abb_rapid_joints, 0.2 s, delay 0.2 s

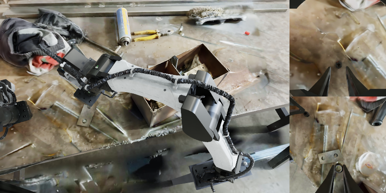R joints 50 126 111 -48 0 0, 346 99 107, 30 34 -89, 76 -64 1, 19. L joints 5 90 48 -20 0 0, 357 345 47, 48 5 -88, 10 -99 0, 37. Camera 3 -6 700, 43 -14 -89, -23 -97 4
T_ROB_R: MoveAbsJ [50.0,125.7,110.8,-48.2,0.3,-0.1], vmax, fine, tool0;
T_ROB_R: g_MoveTo 19.3;
T_ROB_L: MoveAbsJ [5.4,90.0,48.3,-19.8,-0.1,-0.2], vmax, fine, tool0;
T_ROB_L: g_MoveTo 36.9;

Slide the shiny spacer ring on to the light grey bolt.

T_ROB_R: MoveAbsJ [50.9,127.6,110.2,-45.8,0.5,0.2], vmax, fine, tool0;
T_ROB_R: g_MoveTo 14.7;
T_ROB_L: g_MoveTo 36.6;
